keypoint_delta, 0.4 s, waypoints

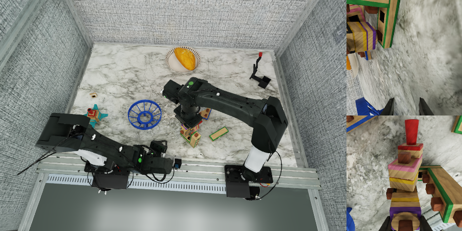R 58 735 340, 0 100 -1, 67 0 -74, 30. L -39 825 277, 38 63 68, -27 77 -57, 27. Camera 865, 0 89 46, 100 0 0

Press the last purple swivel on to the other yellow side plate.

R495497504522500476481501521 L500500500499503497501497503
